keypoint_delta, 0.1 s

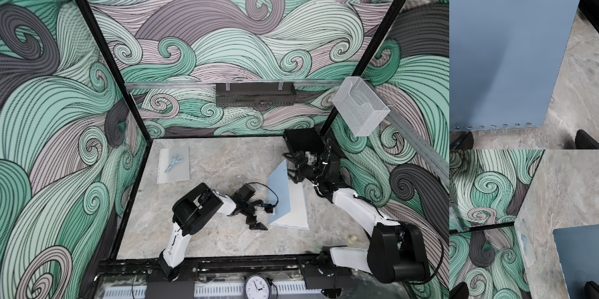R 280 678 488, -64 35 69, 25 94 -24, 93. L 189 874 303, 80 56 -20, -20 -6 -98, 84. Camera 889, 0 76 64, 100 1 0

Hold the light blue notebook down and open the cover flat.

R492507500505506507507511492 L466484511506503504501494524
